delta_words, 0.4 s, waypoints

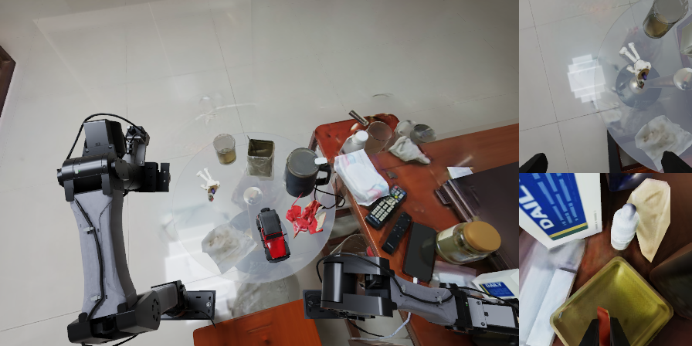R 561 786 28, 65 75 8, 11 2 -99, 10. L -269 599 315, 1 90 44, 100 -1 1, 92. Camera 898, 2 87 48, 100 -2 0

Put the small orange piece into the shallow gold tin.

R right 3 near 2 cw 1 close 4 L right 0
